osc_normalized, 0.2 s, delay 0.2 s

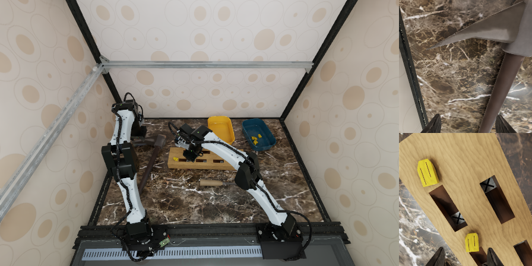R 355 100 106, 16 18 -97, 84 -53 4, 45. L 436 393 157, 9 10 -99, -4 -99 -11, 55. Camera -127 72 886, 64 -2 -77, -2 -100 1

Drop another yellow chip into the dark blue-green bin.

[-0.002, 0.000, -0.002, -0.007, 0.001, 0.003, 0.01, 0.000, 0.000, 0.000, 0.000, 0.000, 0.000, -0.21]
